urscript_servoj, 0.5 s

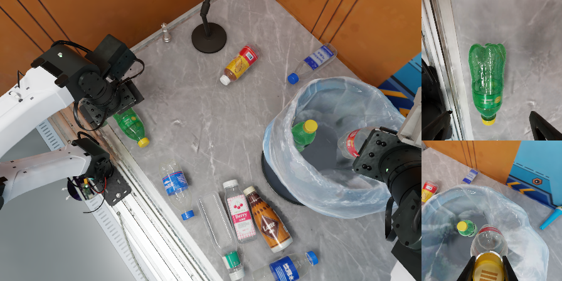R joints 27 117 144 -74 2 -3, 442 -79 333, 61 28 -74, 47 -88 6, 28. L joints 15 57 47 -74 -7 -71, 142 363 110, 7 13 -99, 100 -7 6, 89. Camera 148 -1 747, 18 23 -96, 77 -63 0
servoj([0.4787, 2.0413, 2.5058, -1.2946, 0.0314, -0.0478]) # right
rq_move(177) # right
servoj([0.2665, 0.9930, 0.8247, -1.2971, -0.1165, -1.2326]) # left
rq_move(12) # left

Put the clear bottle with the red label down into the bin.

servoj([0.4840, 2.0387, 2.5116, -1.2904, 0.0177, -0.0578]) # right
rq_move(193) # right
servoj([0.2594, 1.0140, 0.8397, -1.3318, -0.1370, -1.2383]) # left
